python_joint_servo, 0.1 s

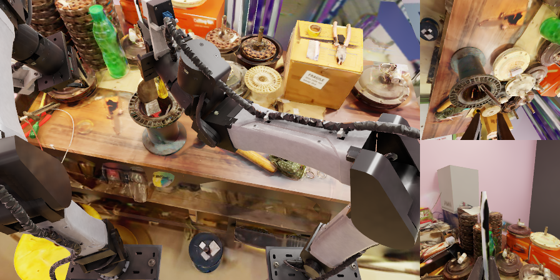R joints 52 92 66 39 17 -5, 348 138 383, 80 56 22, 57 -82 2, 7. L joints 19 90 105 -87 18 -89, 311 284 281, 38 -19 -91, 90 30 31, 18. Camera -102 11 686, 55 0 -84, 1 -100 1
right.servo_j([0.914, 1.602, 1.156, 0.679, 0.293, -0.091])
right.gripper.move(0.007)
left.servo_j([0.335, 1.566, 1.832, -1.523, 0.315, -1.552])
left.gripper.move(0.018)

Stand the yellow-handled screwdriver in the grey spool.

right.servo_j([0.917, 1.600, 1.127, 0.734, 0.293, -0.089])
right.gripper.move(0.000)
